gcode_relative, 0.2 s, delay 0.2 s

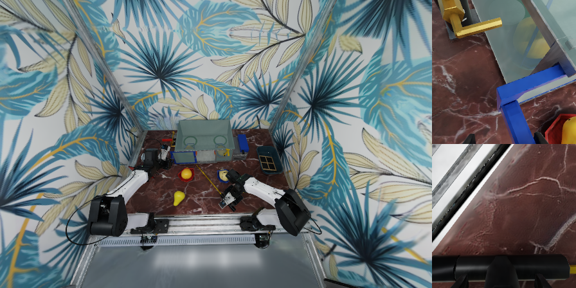R 124 -146 42, -18 31 -93, 78 62 6, 54. L 365 237 129, 66 -28 -69, -33 -94 6, 48. Camera -105 -34 923, 60 -4 -80, -3 -100 3

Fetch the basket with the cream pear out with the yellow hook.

T1 G91 G1 X10.2 Y-2.5 Z35.6 A2.1 B-1.2 C-5.3 S55.6
T2 G91 G1 X0.0 Y0.0 Z0.0 A0.0 B0.0 C0.0 S48.3
